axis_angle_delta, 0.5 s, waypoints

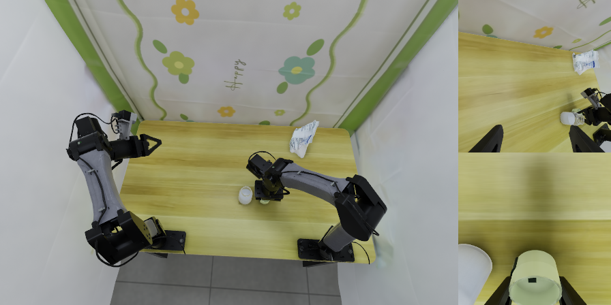R 180 -87 36, 0 3 -100, 1 -100 -3, 44. L 270 323 257, 58 -57 -59, -20 -79 57, 67. Camera -121 42 946, 47 2 -88, 6 -100 0

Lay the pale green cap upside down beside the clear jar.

right position: -0.3 -0.5 -0.1; rotation: -0.80 0.54 -0.27 1.6; gripper: 3.4
left position: 0.0 -0.1 0.1; rotation: -0.48 -0.74 -0.47 0.5; gripper: 6.8
